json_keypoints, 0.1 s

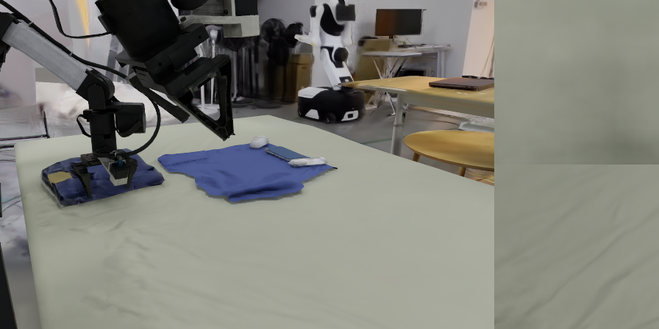R 276 -392 317, 50 1 -87, 3 -100 0, 92. L 289 222 29, -2 0 -100, -99 -12 2, 92. Camera 103 -792 402, 48 83 -30, 87 -50 0
{"right": {"points": [216.1, -393.5, 420.5, 274.5, -336.3, 316.4, 277.6, -448.0, 316.7]}, "left": {"points": [291.4, 221.3, 149.3, 233.9, 215.0, 30.2, 344.8, 228.4, 28.4]}}

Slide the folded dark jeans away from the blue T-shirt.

{"right": {"points": [216.1, -393.5, 420.5, 274.5, -336.3, 316.4, 277.7, -448.0, 316.8]}, "left": {"points": [286.8, 257.5, 148.1, 229.2, 254.2, 29.0, 340.7, 261.7, 27.3]}}
